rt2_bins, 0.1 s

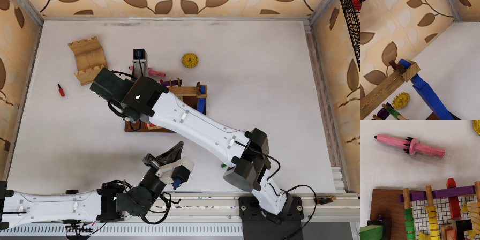R 327 85 217, 64 2 -77, 1 -100 -1, 10. L 154 -16 228, 83 -56 -6, -51 -70 -50, 0. Camera 7 -18 856, 33 0 -94, 0 -100 0

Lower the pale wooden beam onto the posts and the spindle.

0 128 128 126 128 127 128 255 128 128 128 128 128 128 255
